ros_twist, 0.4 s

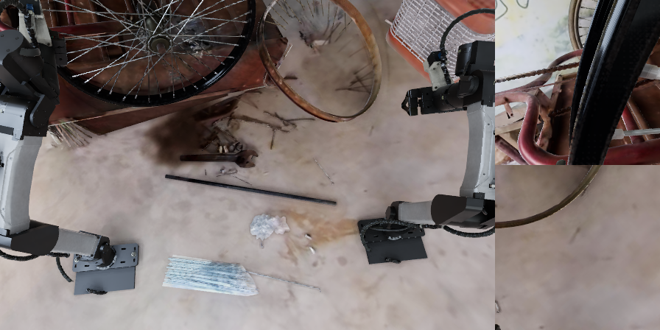R 266 -492 308, 46 0 -89, 2 -100 1, 93. L 410 408 540, 97 25 -3, 22 -88 -42, 14. Camera -176 3 1029, 40 -2 -92, -10 -100 -2

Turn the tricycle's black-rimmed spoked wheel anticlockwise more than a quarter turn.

right_twist: {linear: {x: 0.000, y: 0.000, z: 0.000}, angular: {x: 0.00, y: 0.00, z: 0.00}}
right_gripper: {position: 0.093}
left_twist: {linear: {x: -0.003, y: 0.018, z: -0.052}, angular: {x: -0.21, y: -0.06, z: 0.01}}
left_gripper: {position: 0.000}
